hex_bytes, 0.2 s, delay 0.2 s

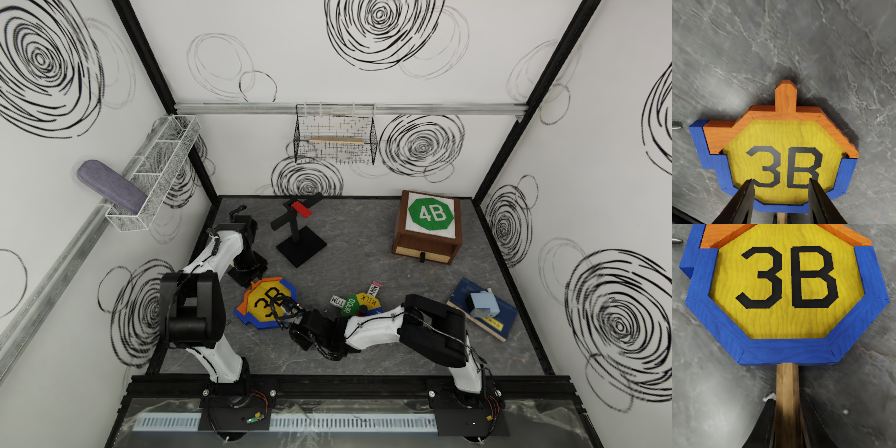R -113 878 323, -56 70 44, 62 0 78, 16. L -254 809 433, 1 100 -1, 61 1 79, 42. Camera 894, 1 77 64, 100 -1 0

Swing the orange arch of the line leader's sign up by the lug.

800800800800800800FFF8F67F288D7FA7667CE852
